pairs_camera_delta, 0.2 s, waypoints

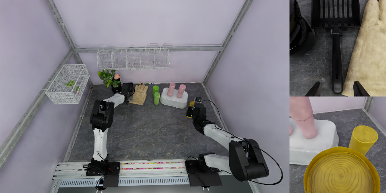R 353 83 878, 18 -35 92, 98 16 -13, 43. L -154 5 1043, -4 1 100, 100 -3 4, 43. Camera 870, 0 -63 -78

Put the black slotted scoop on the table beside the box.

R: position x=+15 y=-35 z=+29 rotation rx=+13.8 ry=+4.2 rz=+1.2 grip=-43 | L: position x=-1 y=-16 z=-11 rotation rx=+2.1 ry=-0.5 rz=-0.9 grip=-1
